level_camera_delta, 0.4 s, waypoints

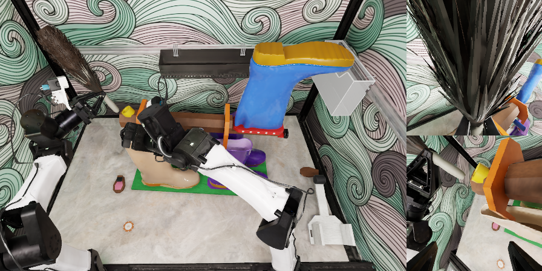R -196 512 428, -68 48 56, 71 64 31, 86. L -319 458 549, 69 -23 68, 58 -38 -72, 14. Camera 888, -1 77 64, 100 1 0

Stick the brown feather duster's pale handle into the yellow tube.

R500500500500500500501 L510498507510498494497
